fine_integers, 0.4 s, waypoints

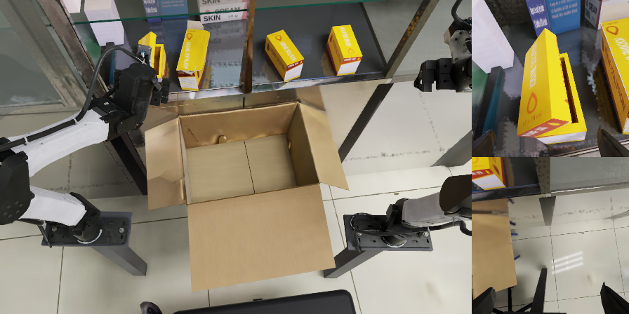R 272 -442 312, 45 1 -89, 2 -100 0, 92. L 362 257 207, 90 6 -44, -4 -98 -20, 89. Camera -257 23 976, 45 -1 -89, 1 -100 1
27231,-44196,31241,-30532,-240,-7232,9180,36245,25749,20658,-25338,2077,-15702,8898

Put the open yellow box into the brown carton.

27231,-44196,31244,-30531,-240,-7234,9180,36393,24314,22195,-24052,5475,-15104,8984
